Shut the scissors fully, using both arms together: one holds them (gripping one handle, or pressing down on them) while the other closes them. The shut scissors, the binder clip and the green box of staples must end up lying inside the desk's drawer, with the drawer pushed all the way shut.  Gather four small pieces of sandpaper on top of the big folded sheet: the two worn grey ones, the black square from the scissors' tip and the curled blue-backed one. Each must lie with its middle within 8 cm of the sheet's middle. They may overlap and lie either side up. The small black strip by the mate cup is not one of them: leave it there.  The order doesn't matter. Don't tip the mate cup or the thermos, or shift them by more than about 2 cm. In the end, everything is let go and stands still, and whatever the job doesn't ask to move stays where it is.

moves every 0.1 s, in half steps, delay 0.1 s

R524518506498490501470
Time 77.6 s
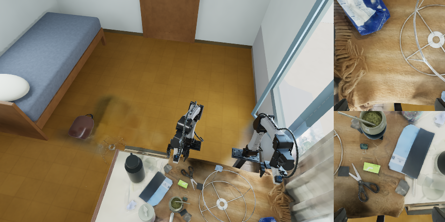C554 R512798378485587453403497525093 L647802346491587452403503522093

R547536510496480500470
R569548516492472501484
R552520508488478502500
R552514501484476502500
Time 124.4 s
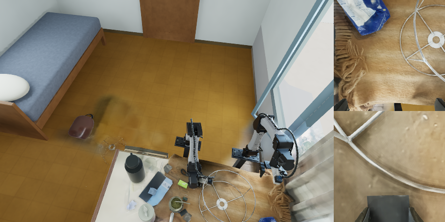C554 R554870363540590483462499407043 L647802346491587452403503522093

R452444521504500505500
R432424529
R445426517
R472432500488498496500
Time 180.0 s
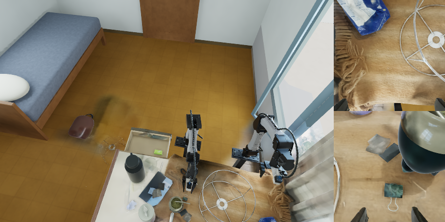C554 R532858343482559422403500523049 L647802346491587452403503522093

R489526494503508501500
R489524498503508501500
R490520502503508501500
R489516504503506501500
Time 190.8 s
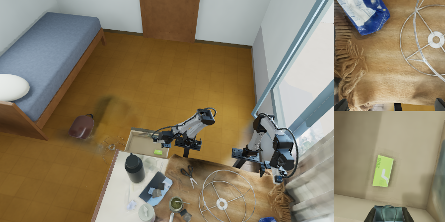C554 R485874438458590507502493600028 L647802346491587452403503522093

R395484545489528528500
R400480541491524527500
R394486537492522529500
R385492536494520534500
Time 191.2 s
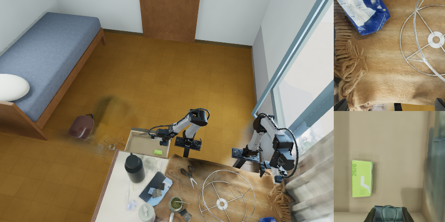C554 R482881445465593511516494599028 L647802346491587452403503522093

R388494533494520534500
R398506525497514536500
R401508515497510537500
R405500509498506539500
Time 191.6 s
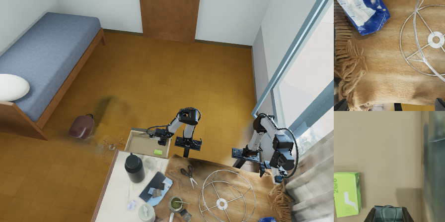C554 R479889449468594513523495597028 L647802346491587452403503522093

R419502506499504535500
R424498504499504535500
R429502504497504531500
R431492503499504530500
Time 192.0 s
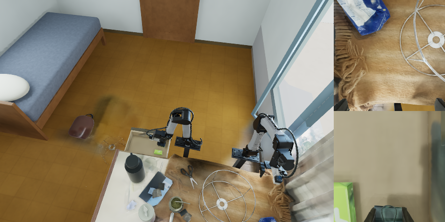C554 R479895449468594513524495597028 L647802346491587452403503522093

R431486503499502530500
R432484503498502529500
R439488502499502526500
R443490503499502524500
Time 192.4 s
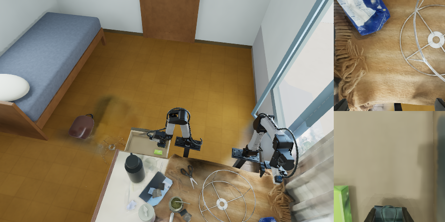C554 R478898449467594513524495597028 L647802346491587452403503522093

R443490503499502524500
R443490503499502524500
R443488503499502524500
R443486503498502522500
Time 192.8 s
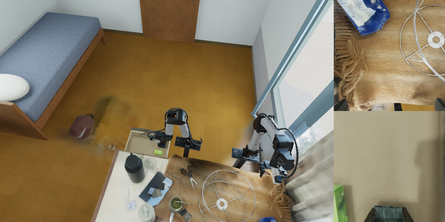C554 R478899449467594513524495597028 L647802346491587452403503522093

R447486501497502520500
R451486502499502520500
R451486502499502520500
R453486501498502518500
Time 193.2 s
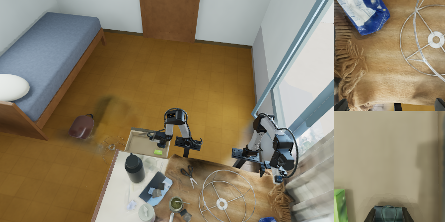C554 R478900449466593513524496597028 L647802346491587452403503522093

R453486501498502518500
R456486502498502516500
R462486502499502515500
R468486502499502513500
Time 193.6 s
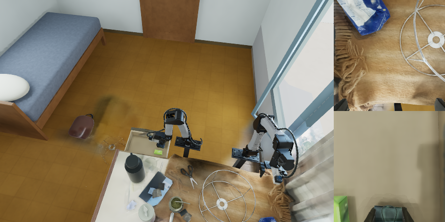C554 R475899449463592512525497597028 L647802346491587452403503522093

R477488501500502511500
R483490500500500506500
R489492500
R494494500
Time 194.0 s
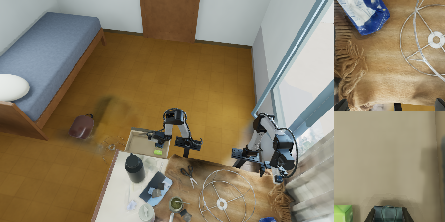C554 R472898449460591512526498597028 L647802346491587452403503522093

hold
hold
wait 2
R500498500501500502514
R500498500500500500511
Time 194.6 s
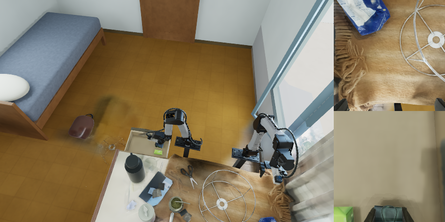C554 R472898449459590512526498597031 L647802346491587452403503522093

R503500501500500500507
hold
hold
hold
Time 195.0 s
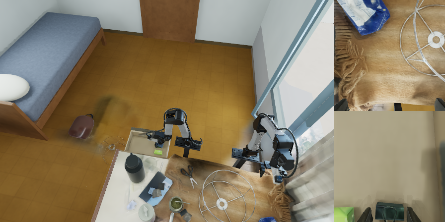C554 R472898449459590512526499597039 L647802346491587452403503522093

R502454499
R502408499
R505378470502488510500
R517386440505478513500
R543414412507468508500
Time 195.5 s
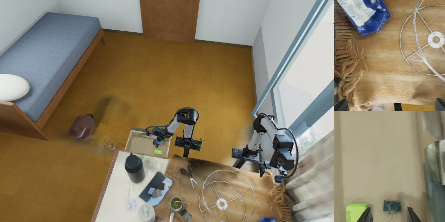C554 R467877446445583511521501598039 L647802346491587452403503522093

R555430410509468507500
R554430419510472509500
R547426424511474513500
R545444433513478510500
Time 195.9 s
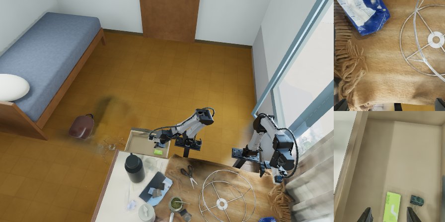C554 R473862428434575498497500600039 L647802346491587452403503522093

R537454441513482510500
R530460445511486513500
R517470467510494509500
R519474465507494512500
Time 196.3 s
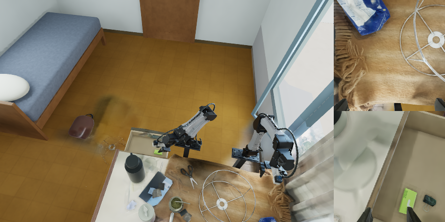C554 R480856416431571490481495598039 L647802346491587452403503522093

R521476455507492512500
R531474436506486515500
R519480456505494513500
R516478459501496514500
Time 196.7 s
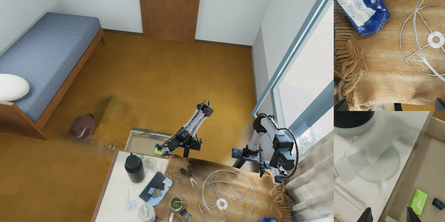C554 R487855407429569483469492595039 L647802346491587452403503522093

R520482452499494515500
R530482433499488515500
R517482450499494513500
R514476447492496514500
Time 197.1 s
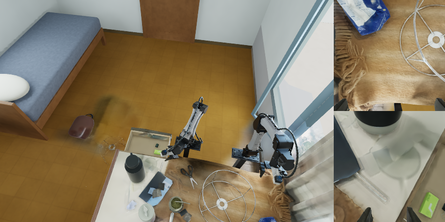C554 R493855399429566476459488590039 L647802346491587452403503522093

R517474440487494516500
R529472420485488517500
R517472438484494515500
R517472438482494515500
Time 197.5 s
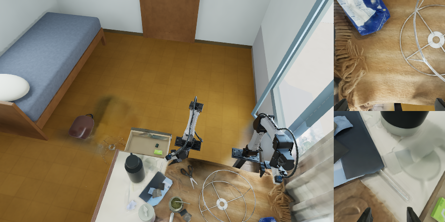C554 R499855390429564469451488586039 L647802346491587452403503522093

R521470432478492515500
R532474417476486516500
R520476434479492512500
R521474434476494511500
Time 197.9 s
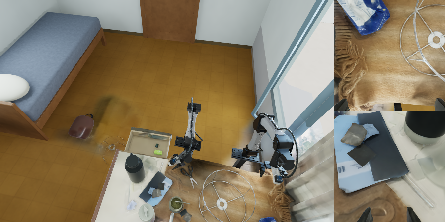C554 R505854380430558458443491582039 L647802346491587452403503522093

R526472428475492512500
R538476415473486513500
R524474430474490510500
R526470428472490511500
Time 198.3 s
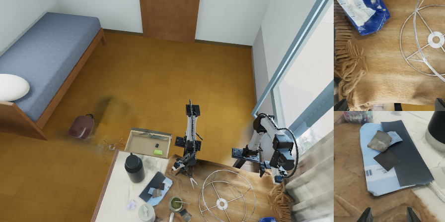C554 R511854371433553447436496577039 L647802346491587452403503522093

R530468424472488511500
R541476413473482513500
R529474431476488511500
R529468426472486511500
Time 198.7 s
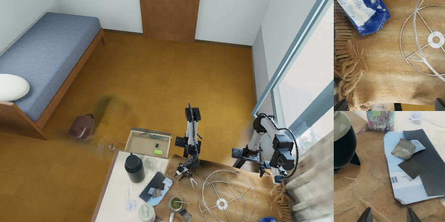C554 R516854362437546437429500571039 L647802346491587452403503522093

R537464419470484512500
R544470410472478511500
R551476411476468511500
R553480415481460512500
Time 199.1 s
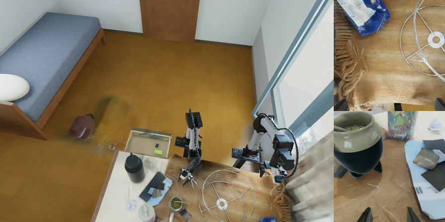C554 R522854352442538428422502563039 L647802346491587452403503522093

R553490428488452513500
R553498437495448515500
R547502450499446515500
R542510460504446516500
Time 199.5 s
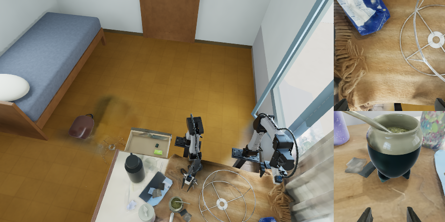C554 R529856345459535416410498543039 L647802346491587452403503522093

R530508473504460511500
R531514479506462510500
R528518485508464510500
R525520486508466510500
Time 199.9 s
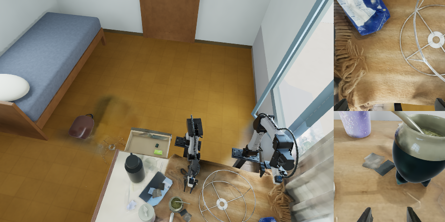C554 R532857343474537411403492525039 L647802346491587452403503522093

R519518488505474509500
R520518490507476508500
R518518491507476508500
R513520490507476508500
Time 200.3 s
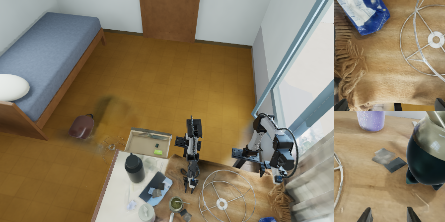C554 R534859342483540410402488513039 L647802346491587452403503522093

R513522490510476509500
R513520490509480507500
R512514491506486504500
R508512493503492503500
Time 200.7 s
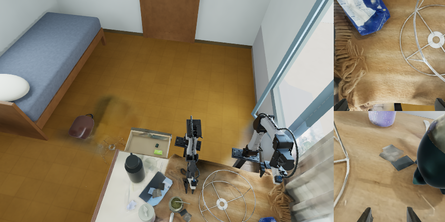C554 R536861342490543410401485503039 L647802346491587452403503522093

R504510494
R502508493
R502508493
R500506494
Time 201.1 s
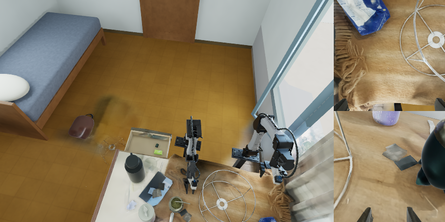C554 R536862342491544410401484502039 L647802346491587452403503522093

R500502496
R499498496
R499496496
R499496496
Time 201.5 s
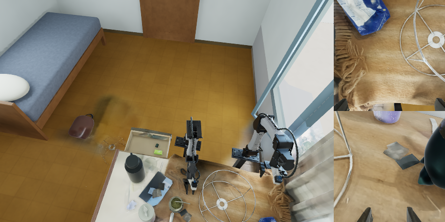C554 R536863342492544411401484501039 L647802346491587452403503522093

R499496498
hold
hold
hold
hold
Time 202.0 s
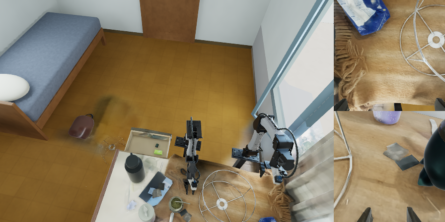C554 R536862341492544410401484501039 L647802346491587452403503522093

hold
hold
hold
R505506479498498501461
R510510455494496502461
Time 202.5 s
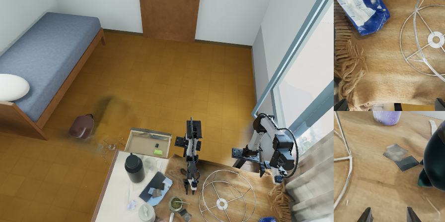C554 R536862341492543410401484501017 L647802346491587452403503522093

R511514435495496504484
R509512430497496508500
R505508431495498510500
R506510433497500510500
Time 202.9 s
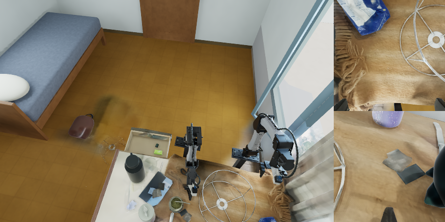C554 R536865330492541409402482501000 L647802346491587452403503522093

R504514438503502507500
R500514440507504506500
R496516446512504504500
R494524453517506504500
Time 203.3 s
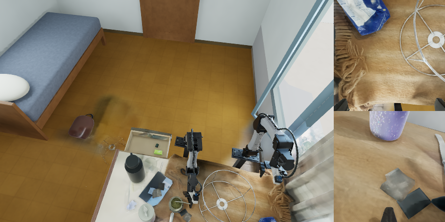C554 R536864318490539408402479502000 L647802346491587452403503522093

R498532477519504504500
R496538484521506505500
R495538487521506505500
R496532489519506504500
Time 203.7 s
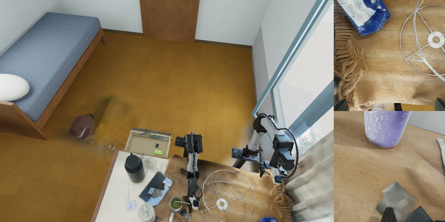C554 R535866312488543410402478502000 L647802346491587452403503522093

R498528494517504504500
R500528500517504504500
R499534498520504503500
R499536498524502501500
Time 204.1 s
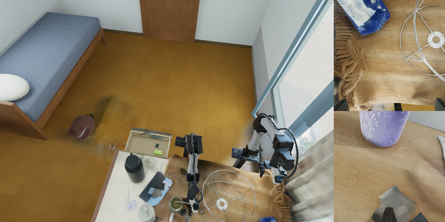C554 R534866309487546412403477503000 L647802346491587452403503522093

R501540502524502501500
R501544508524502501500
R501548514523502499500
R499550515523502499500
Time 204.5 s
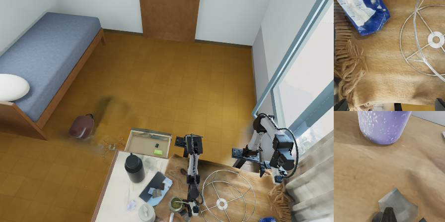C554 R534869308487552416403477501000 L647802346491587452403503522093

R501538513517502500500
R502530510513502499500
R502524510511502500500
R502524510511502500500
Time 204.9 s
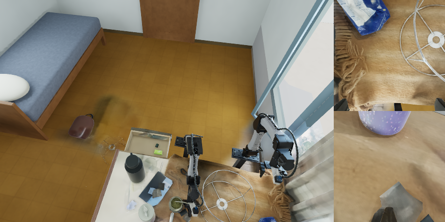C554 R534870309487555417403477500000 L647802346491587452403503522093

R502524510511502500500
R502524510509502501500
R500522511509502501500
R500522511509502501500
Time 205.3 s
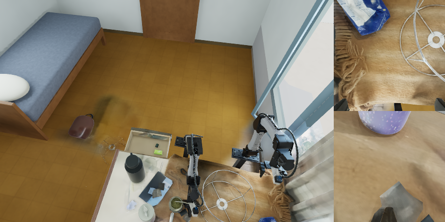C554 R534871308487555418403477500000 L647802346491587452403503522093

R500522511509502501500
R500520511508502499500
R501520513508500499500
R502520512506500500500
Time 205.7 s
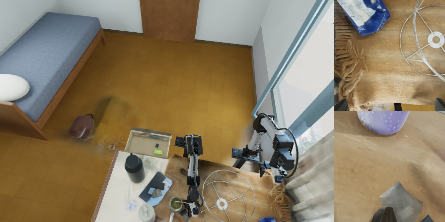C554 R534871308486556418403477501000 L647802346491587452403503522093

R502520512506500500500
R502520510506500500500
R502518510506500500500
R502518510506500500500
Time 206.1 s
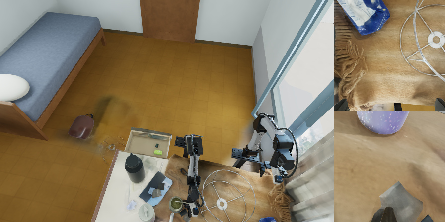C554 R534871308485556418403477502000 L647802346491587452403503522093

R513518510508494493500
R524516508508490486500
R534514510509486479500
R542514514510484477500
R542514514511484479500
R545516521512482480500
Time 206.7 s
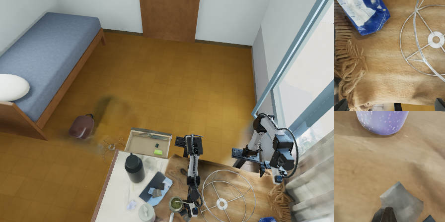C554 R534871308488556418402482502000 L647802346491587452403503522093

R545516528512482480500
R547516531514482480500
R542516531512484482500
R539516534514484486500
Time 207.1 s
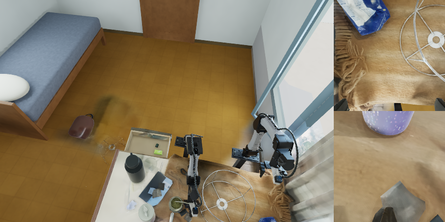C554 R536870309492557418401487500000 L647802346491587452403503522093

R536516537514486486500
R536516542514486486500
R533516541515488488500
R530514533513488490500
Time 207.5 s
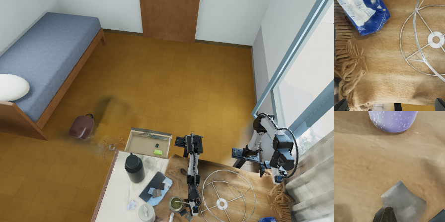C554 R538870311496557418400490498000 L647802346491587452403503522093

R526514528512490493500
R525514527512490493500
R525514527512490493500
R525514527513490495500
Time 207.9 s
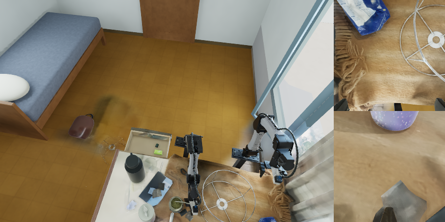C554 R538870312497558418400491498000 L647802346491587452403503522093

R522514524511490496500
R517514517509492496500
R511514513507494497500
R508514510506496500500
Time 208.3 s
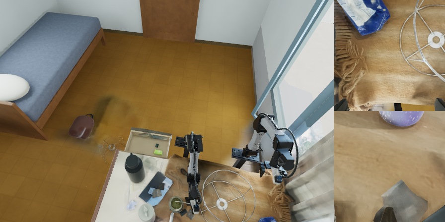C554 R540870313500560420400493495000 L647802346491587452403503522093

R508512510506496500500
R508514510506496500500
R505512509506498500500
R505512509506498500500
R505512509506498500500
R505512509506498500500
R505512509506498500500
R505512509
R505514509506498500500
R509514524506498498500
R513514538505498496500
R512514553507500495500
